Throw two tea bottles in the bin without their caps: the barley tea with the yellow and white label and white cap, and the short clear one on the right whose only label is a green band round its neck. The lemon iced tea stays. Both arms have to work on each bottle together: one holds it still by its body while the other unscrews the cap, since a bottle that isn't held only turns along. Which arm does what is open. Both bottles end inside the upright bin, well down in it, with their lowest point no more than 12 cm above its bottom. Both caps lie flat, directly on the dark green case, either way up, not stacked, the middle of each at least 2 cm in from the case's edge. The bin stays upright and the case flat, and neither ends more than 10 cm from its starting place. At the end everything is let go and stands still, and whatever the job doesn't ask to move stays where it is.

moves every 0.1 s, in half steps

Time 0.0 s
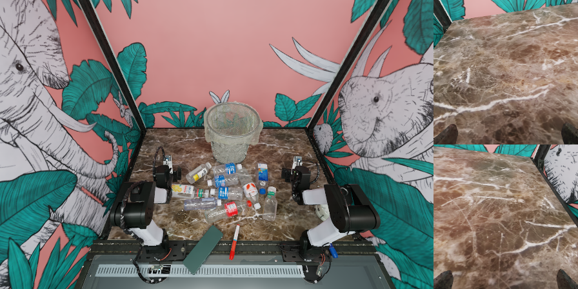C550 R606706380529545585596482477091 L434706383486545588599515508091

L506494498496506501493
L511486496490512502493
L523472493482522503500
L533450496480530504500
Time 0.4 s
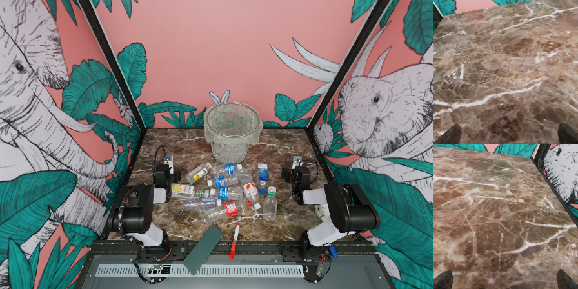C550 R606706380529545585596482477091 L437705382491550586599515501084

L536446494474536506500
L538460483466540507500
L538478472460540507500
L540484465458542508500
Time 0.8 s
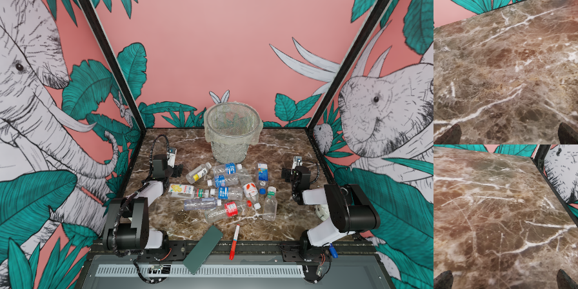C550 R606706380529545585596482477091 L442696382505559580597517481084

L545492461458542508500
L550494457460542507500
L555498455460544507500
L559500453459544505500
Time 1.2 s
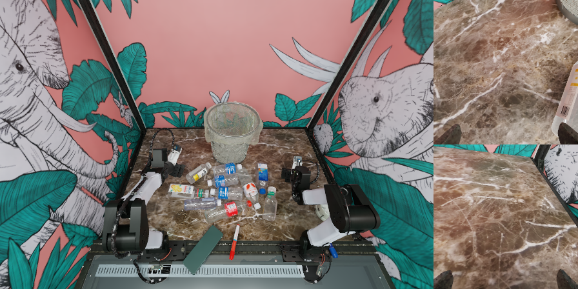C550 R606706380529545585596482477091 L448693379516573567591516461084

L564504454459546505500
L561510453459544505500
L559512449459544505500
L556508450461542505500
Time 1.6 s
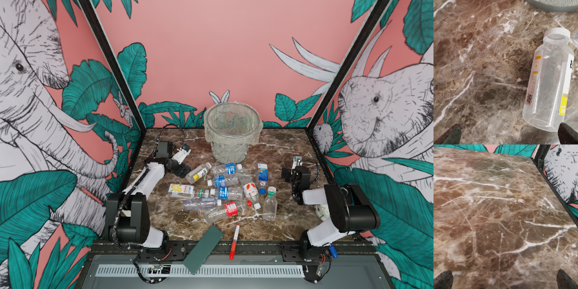C550 R606706380529545585596482477091 L457693375525584549580510441084

L542506458469532503500
L535510463475526501500
L530514467477522501500
L531514475478520500500
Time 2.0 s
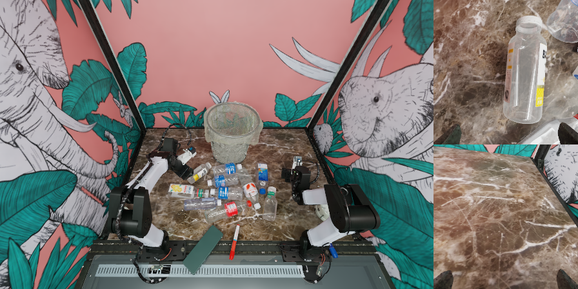C550 R606706380529545585596482477091 L461695371528589536572505431084

L527508481483516500500
L522506485489512498500
L519508488491510499500
L517512493493508498500
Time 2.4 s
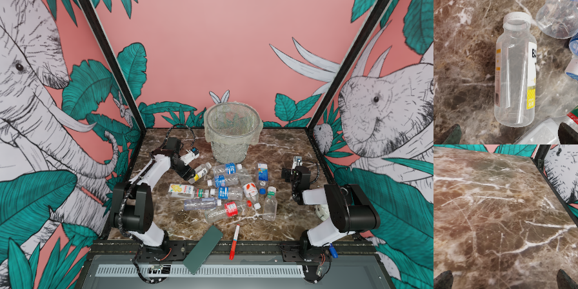C550 R606706380529545585596482477091 L464697370529591530569502428084

L517514495493508498500
L514508497495506498500
L512502497497504497500
L510496498
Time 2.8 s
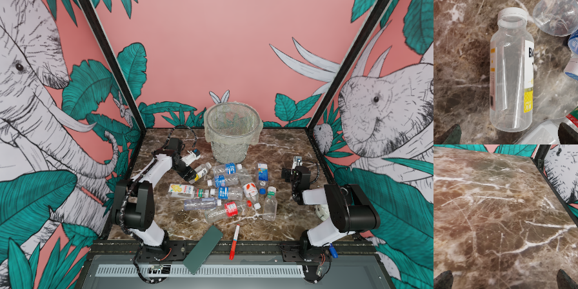C550 R606706380529545585596482477091 L465698370530591528568500427084

L510496498
L510496498
L510496498
L508496499
L508496499
L508496499
L506496498
L506496498
L506496498
L506496498
L506496498
L506496498
L504498499
L503500497
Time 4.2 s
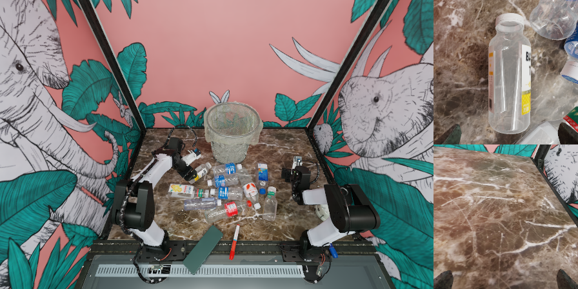C550 R606706380529545585596482477091 L466698370531591528568500426084

L500502496
L500502496
L500502496
L500502496
L500502496
L501502497
hold
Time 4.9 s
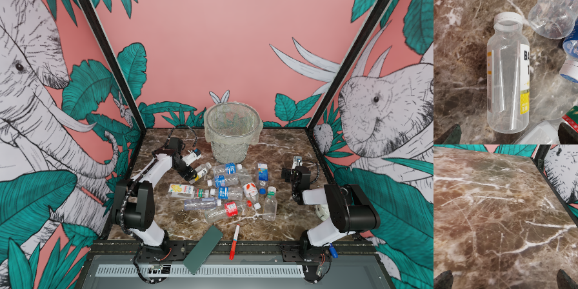C550 R606706380529545585596482477091 L466698370531591527567499426084

hold
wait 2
L507514506500502500500
L517526515
L524546523502504499500
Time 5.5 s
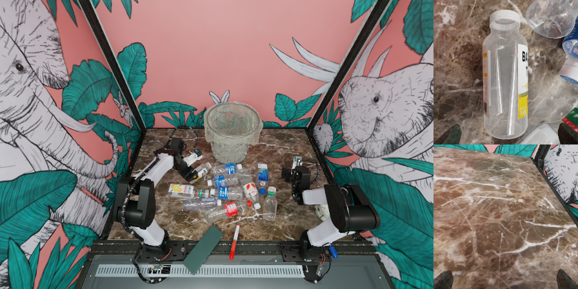C550 R606706380529545585596482477091 L467701370531592525566498425084

L527552530
L522550530
L516548524
L511544517
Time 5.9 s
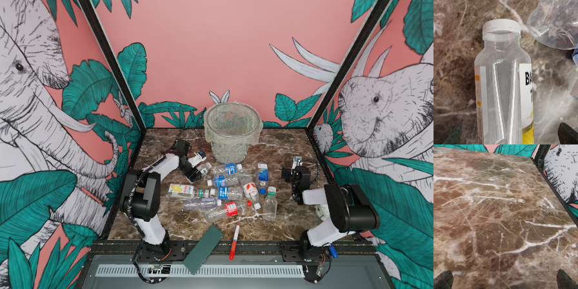C550 R606706380529545585596482477091 L472708374532591525564498423084

L508538514
L504532511
L504530509
L500524506
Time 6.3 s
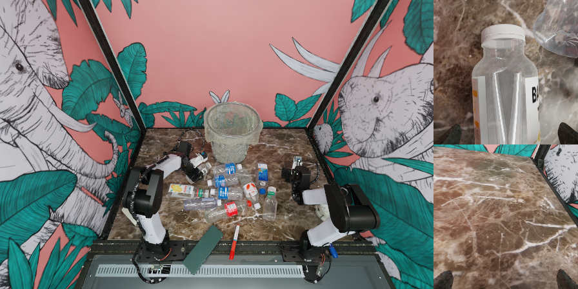C550 R606706380529545585596482477091 L473711376533591526564499423084

L499526503
L499526503
L499530503
L498528501
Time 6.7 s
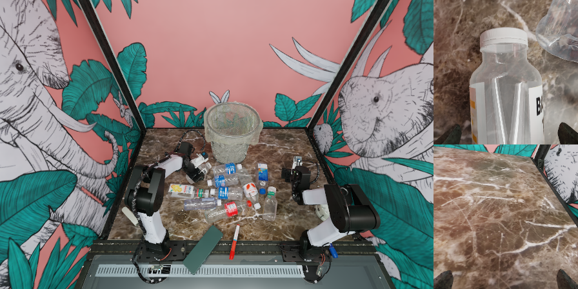C550 R606706380529545585596482477091 L474713377533591526564499423084

L495522498
L492516497
L492514497
L492512497
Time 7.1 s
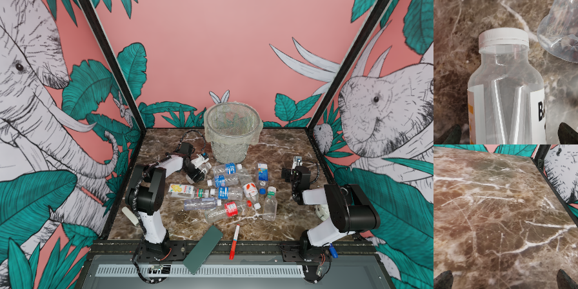C550 R606706380529545585596482477091 L475714377533590526564499423084

L492514497
L492514497
L492514495
L492514495
L492514495
L492514495
L492514495
L492510497
L494504502
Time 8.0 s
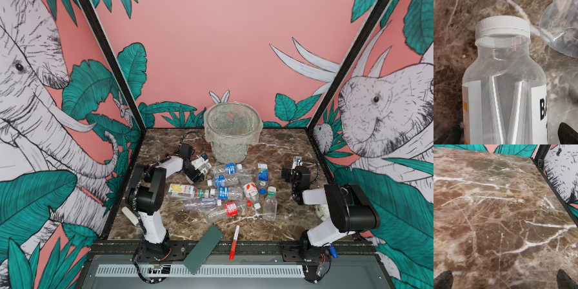C550 R606706380529545585596482477091 L474715376532591526565499424084

L497500503
hold
hold
hold
L498500501501500502460
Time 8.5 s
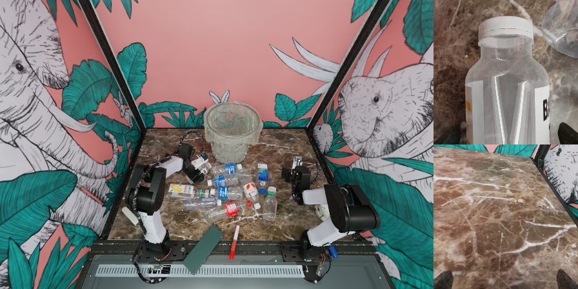C550 R606706380529545585596482477091 L474715376532591527566499424075

L498500501501500502460
L500500500500500500460
L500500500500502500460
L500500500500502500460
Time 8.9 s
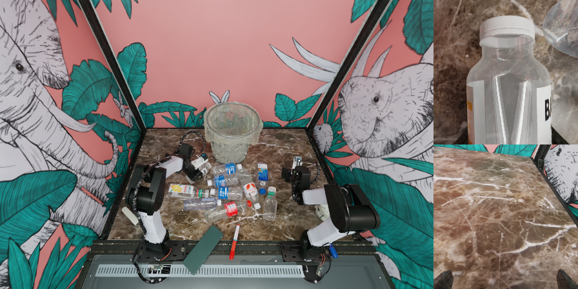C550 R606706380529545585596482477091 L474715376532591527566499425056

L500500500500502500460
R497480497496498506482 L497480497
R493462494490494513482 L493458494
R485426489483488524490 L488422485
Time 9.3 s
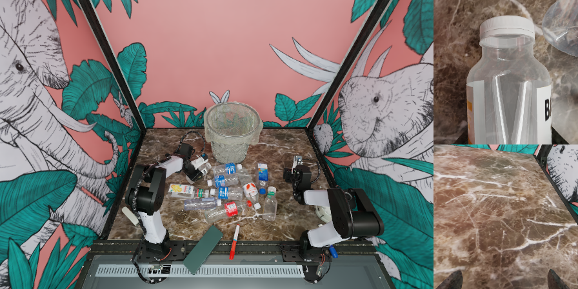C550 R605702380526547584597484479074 L473715376531592525566498425056

R479400489478486532500 L487386477504504499490
R459414473466482539500 L495368465514514492490
R439446455455478543500 L503374452518522486490
R420490439446478543500 L509402436517528483490
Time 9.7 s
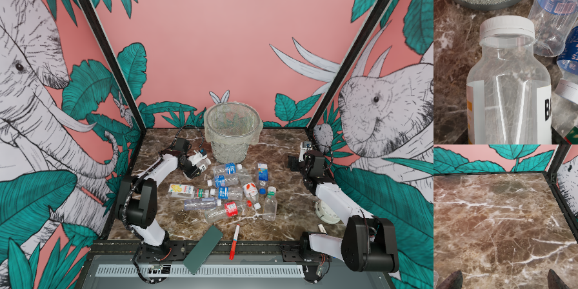C550 R600681381511554584599499488074 L473698372535588531561503421056

R414510433448480542500 L517428427516532481490
R420514437456484535500 L515452430513532484490
R417500442462486534500 L519450433514532482490
R417482447466486533500 L522440436520534479490
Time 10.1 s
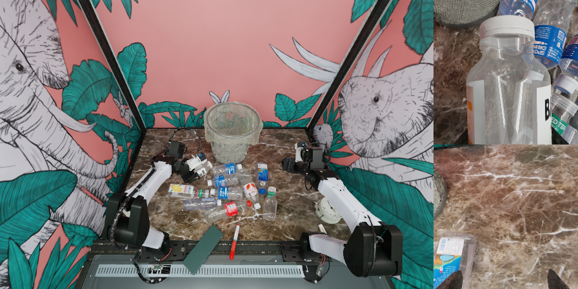C550 R589681373494570571599513495074 L475690362545583531550505414056

R425474456473488530500 L522442442518532480490
R422470455474488532500 L524440439520532479490
R421476451472488532500 L523442437520534479490
R424476454473490530500 L521448438518530480490
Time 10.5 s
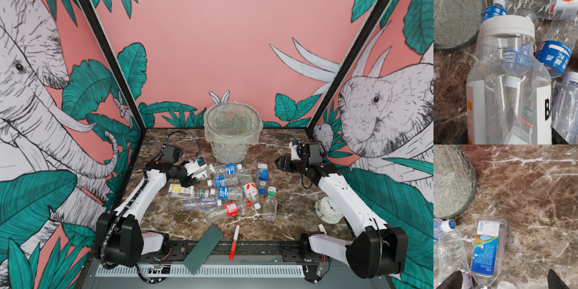C550 R577676369479575563596527500074 L478683354556576532538511408056

R422472455471488531500 L522444436518532480490
R420474454469488531500 L524444435520534479490
R425478456470488529500 L521448438516532481490
R422478453469488529500 L519454443514528482490
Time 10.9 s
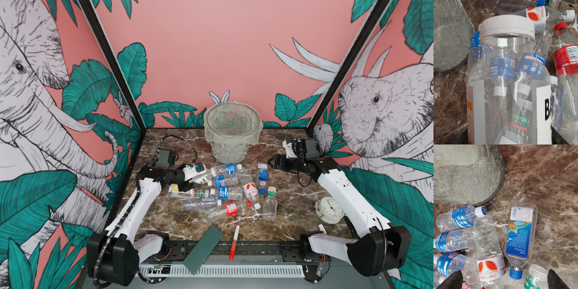C550 R566670364465577553592540502074 L480676346565569531526518405056

R419476452467488532500 L519460450512524482490
R425476456470488529500 L516466457509520484490
R422472455469486531500 L511476468506516487490
R419470452469486531500 L508482477503512490490
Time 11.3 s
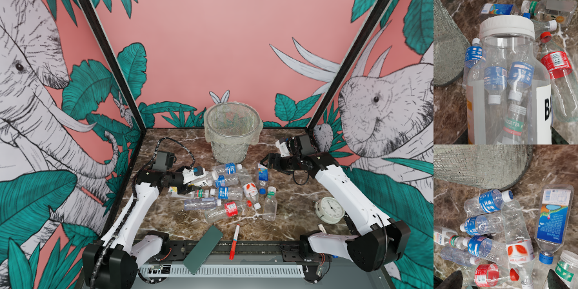C550 R555666359452577542585552502074 L482672342570565529520521404056

R422472455470486529500 L507486484502508493490
R420470454471486531500 L506486487502506493490
R420468454469486531500 L506486487502504493490
R425468456470488529500 L506486489502504493490
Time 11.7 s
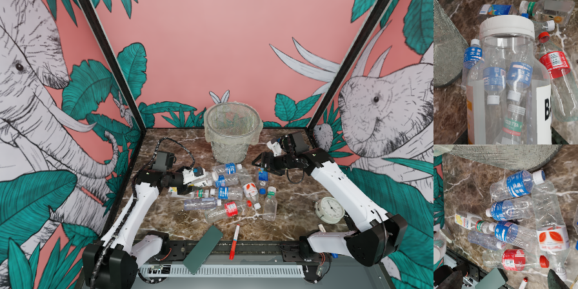C550 R543661354439573530577564502074 L482672342571565528519521404056

R422464455471486531500 L505486490502504493490
R420462454469486531500 L505486490502504493490
R426464458470486529500 L505486490502506493490
R420462460471486531500 L506486489502504493490
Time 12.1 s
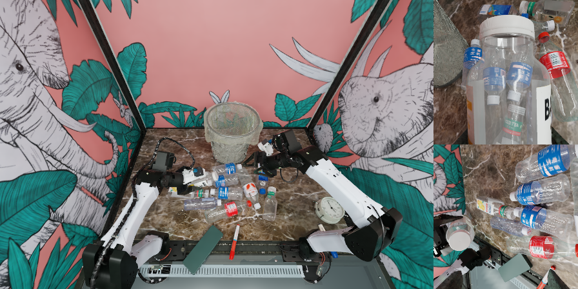C550 R532657349428567517568573497074 L482672342571565528519521404056

R418460459472484532500 L506486489502504493490
R422460464476486531500 L505486490502504493490
R424468472478486532500 L505486490502504493490
R432476479479488530500 L505486490502504493490
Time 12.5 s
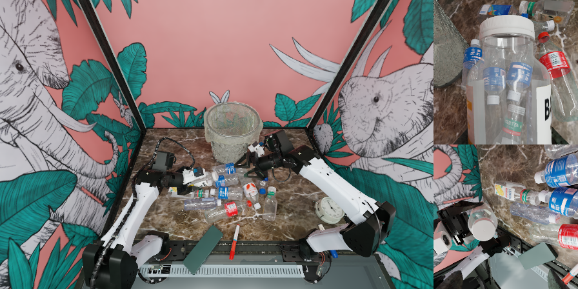C550 R522654345419559506558581492074 L482672342571565528519521404056

R436484484481488529500 L505486490502504493490
R444496483483488524500 L505486490502504493490
R457502484485490517500 L505486490502504493490
R464504486488490513500 L505488490502504493490
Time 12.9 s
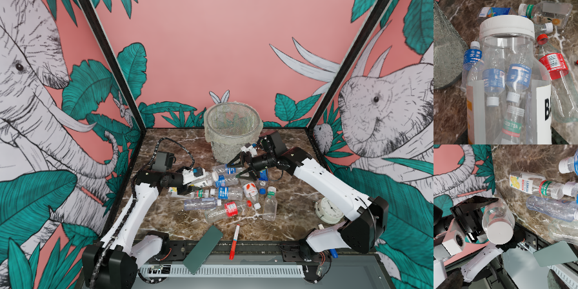C550 R514653343414551500551585489074 L482672341572564528519521404056

R470504490490492513500 L503492492
R472508489489492511500 L502496495
R474512489489492511500
R474512489491492510500
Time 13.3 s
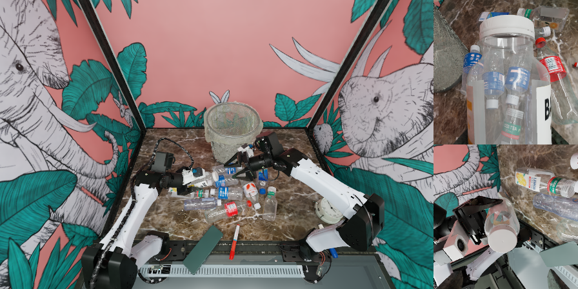C550 R511653343412547497547587486074 L482671340573562528518521404056

R474512489491492510500
R479508489492492507500
R484506491494492507500
R489504489495494504500
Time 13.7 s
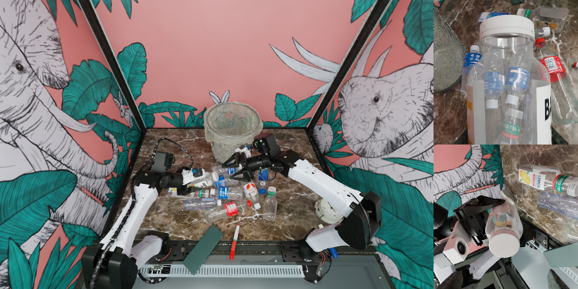C550 R509654343411544495545588485074 L482671340573562527518521404056

R491506488497494503500
R494508490496494501500
R496508489496494501500
R496506489496494501500
R496506489496494501500
R496506489496494501500
R496506489496494501500
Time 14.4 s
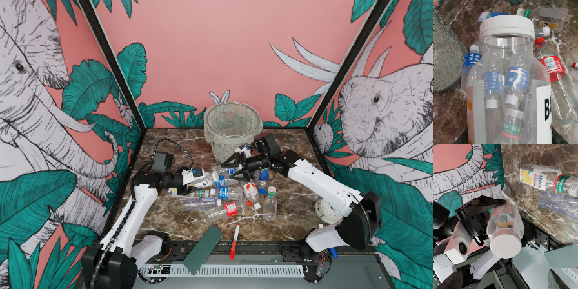C550 R509654343410544495544589485073 L482671340573562527518521404056

R496506489496494501500
R496508489496494501500
R495508493
R497506497
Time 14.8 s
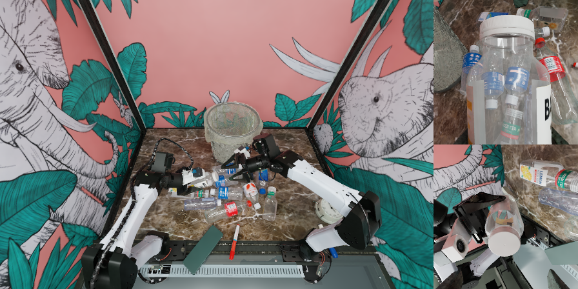C550 R509654342410543493544589485073 L482671340573562527518521404056

hold
hold
hold
R484506498
R471512496
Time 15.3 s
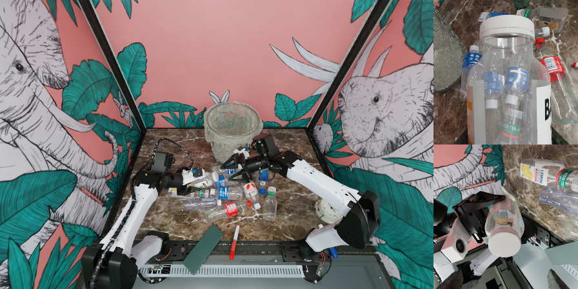C550 R507655342410543491544589485073 L482671340573562527518521404056

R464516495
R466518500
R473514508503506497500
R477512513503508497500
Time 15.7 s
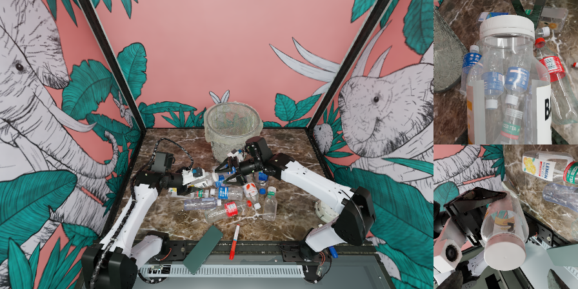C550 R502657339410543488544589486073 L482671340573562527518521404056

R482510514503508497500
R484508513504508499500
R484506513504508499500
R483508511504508499500
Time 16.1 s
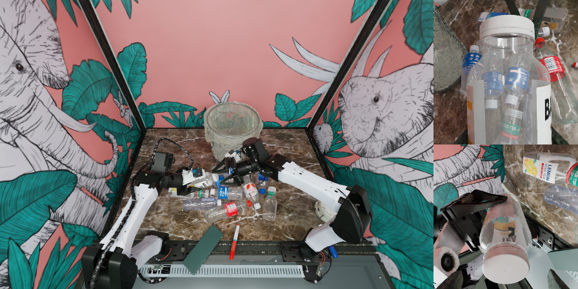C550 R499658339410543489544589486073 L482671340573562527518521404056

R487508511503508497500
R492508512501508497500
R496506512501506497500
R499504513501506497500
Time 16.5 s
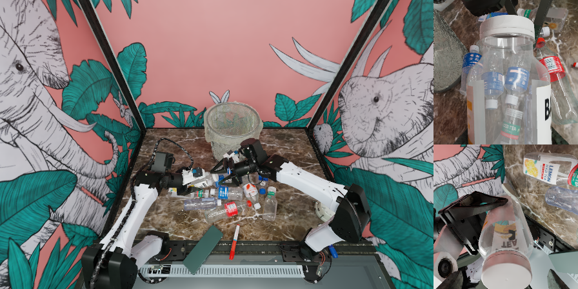C550 R498659339410543489544589486073 L482671340573562527518521404056

R500504511501506497500
R500502511504506499500
R502500510504506499500
R502500510504506499500
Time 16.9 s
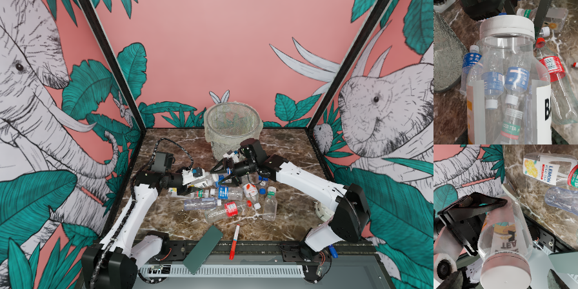C550 R498659340410543489544589486073 L482671340573562527518521404056

R502502510501506497500
R502502510501506497500
R502502510501506497500
R502502510503506497500
R502502510503506497500
R501500508
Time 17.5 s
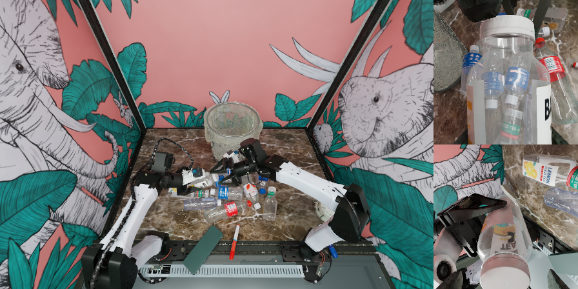C550 R498659340410543490544589486073 L482671340573562527518521404056

R500500506
R500500506
R500500506
R500500506
R500500506
R500498506
R501498504
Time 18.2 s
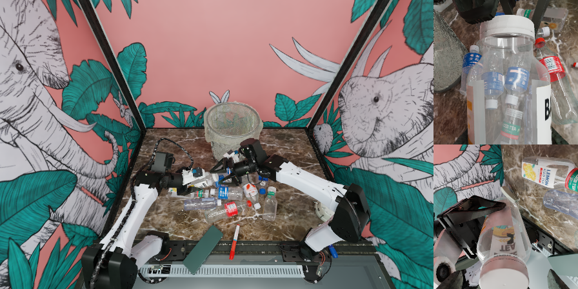C550 R498660340410544491545588486073 L482671340573562527518521404056

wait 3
R503496503
R506496504498502501500
R506494504
R506496504
R503496503
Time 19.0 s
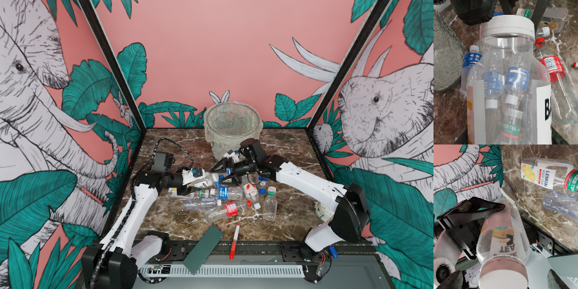C550 R498660341411544492545588485073 L482671340573562527518521404056

R503494501
R503496501
R505496502
R505496502
R505496502
R503496503
R503496503
R503496501
R503496501
R503496501
R503496501
R503496501
R502496499
R501496497
R501496497
R501496497
R501496497
R501496497
R501496497
R501496497
R501496497
R503496501
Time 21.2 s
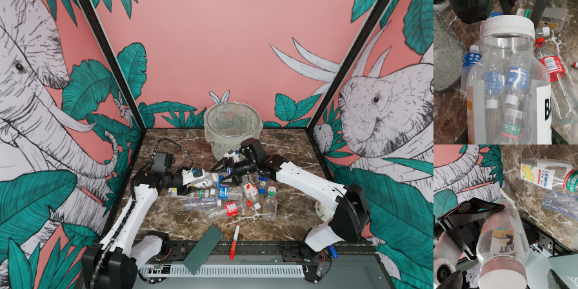C550 R498660341411544492545588484073 L482671340573562527518521404056

R506494504498500501500
R504494505
R501494502
R497494499
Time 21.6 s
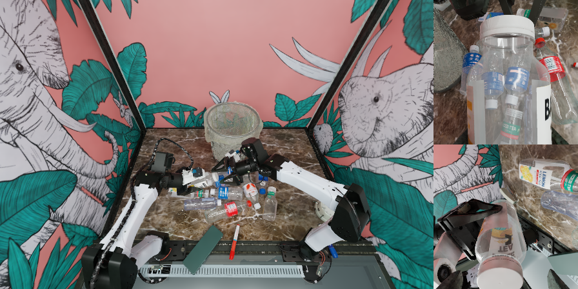C550 R499660342411544492545588483073 L482671340573562527518521404056

R497492499
R498492501
R498492501
R498492501
R496492501
R496492501
R496492501
R498494501
R498494501
R498496501
R498496501
R498496501
R498496501
R498496501
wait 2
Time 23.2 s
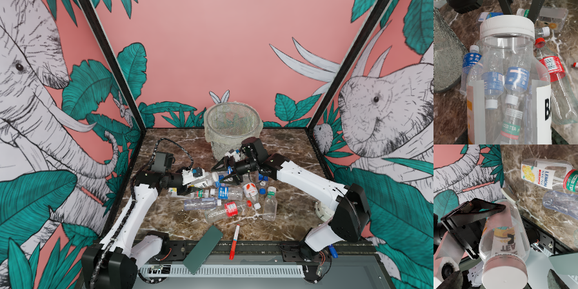C550 R499659342410544492544588484073 L482671340573562527518521404056

hold
hold
R500500500500500500460
R500500500500500500460
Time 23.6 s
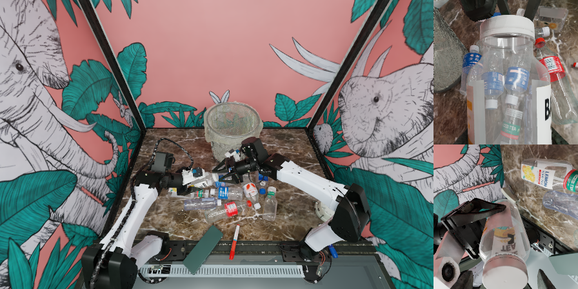C550 R499659342410544492544588483047 L482671340573562527518521404056

R499502498500500500460
R497500499500500500462
R498500501500500500463
R499500503500500500463
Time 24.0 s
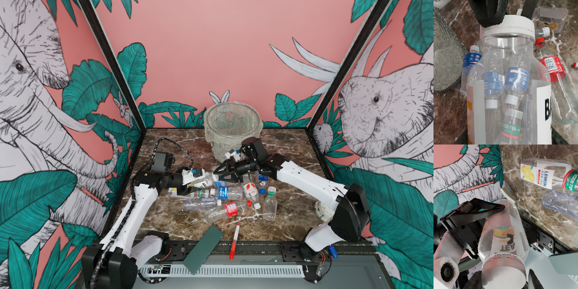C550 R499659342411544492545588483038 L482671340573562527518521404056

R501500502543480505490
R500500500585460508490
R500500500622442510490
R500500500646432512490
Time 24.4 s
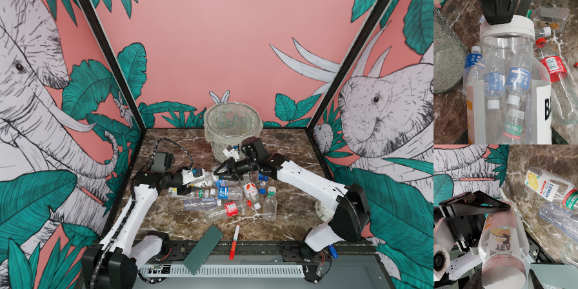C550 R499659342410544492542589519038 L482670341573562528518522404056

R500500500657426512490
R502502499660426513490
R502502499660426513490
R502500499657426512490
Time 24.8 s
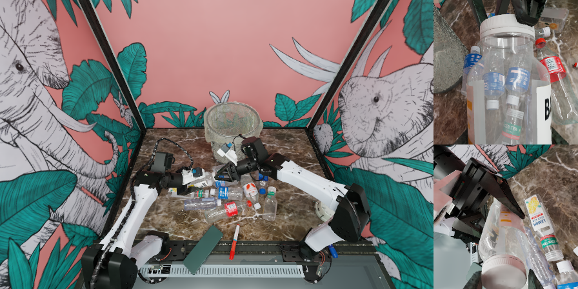C550 R499659341410544492517550585038 L482670340574562528518522404056

R502502499657428512490
R502500499655428512490
R503500501655428512490
R503500501655428512490
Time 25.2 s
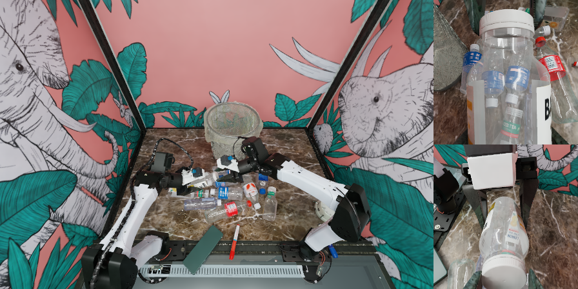C550 R500659341411544492481481596038 L482671340573563528518521404056

R501498502658428514490
R501498502656428514490
R501498502613448509490
R501498502571468507490
